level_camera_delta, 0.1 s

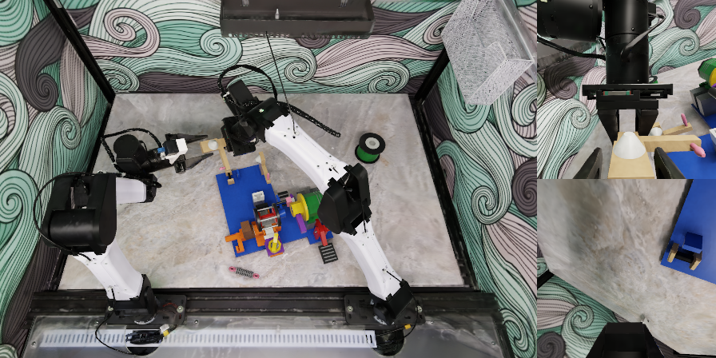R -109 731 510, -48 84 26, 31 44 -84, 24. L -158 684 469, 95 -3 31, 29 45 -85, 45. Camera 890, 1 88 48, 100 -1 0

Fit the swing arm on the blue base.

R500500500500500500476 L496503500499497499501
